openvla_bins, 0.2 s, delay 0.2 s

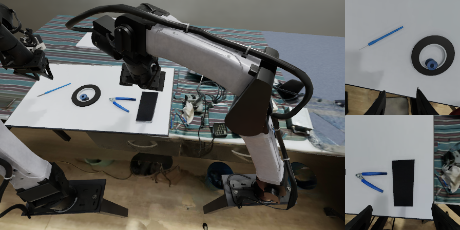R -92 -100 510, -6 16 99, 99 14 4, 83. L -461 -136 546, -6 40 91, 99 -8 10, 40. Camera 561, 3 -59 -81

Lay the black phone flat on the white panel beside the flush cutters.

128 128 128 128 128 128 233 128 128 128 128 128 128 112
